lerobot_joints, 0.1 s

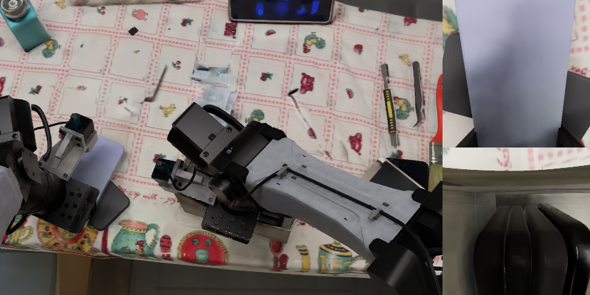R joints 48 103 66 -47 -3 -24, 215 26 34, 3 11 -99, 95 -31 0, 58. L joints 14 80 40 -43 6 36, 227 267 25, 14 -8 -99, -39 -92 1, 66. Camera 2 -2 861, 35 5 -94, 2 -100 -5
{"right_j1.pos": 48.4, "right_j2.pos": 102.6, "right_j3.pos": 65.6, "right_j4.pos": -47.2, "right_j5.pos": -2.6, "right_j6.pos": -23.8, "right_grip.pos": 62, "left_j1.pos": 13.6, "left_j2.pos": 80.3, "left_j3.pos": 39.8, "left_j4.pos": -42.9, "left_j5.pos": 6.2, "left_j6.pos": 36.4, "left_grip.pos": 70}

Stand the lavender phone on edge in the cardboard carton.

{"right_j1.pos": 48.6, "right_j2.pos": 101.5, "right_j3.pos": 67.7, "right_j4.pos": -51.3, "right_j5.pos": -2.3, "right_j6.pos": -23.7, "right_grip.pos": 63, "left_j1.pos": 13.2, "left_j2.pos": 76.9, "left_j3.pos": 45.8, "left_j4.pos": -51.8, "left_j5.pos": 6.4, "left_j6.pos": 36.0, "left_grip.pos": 27}
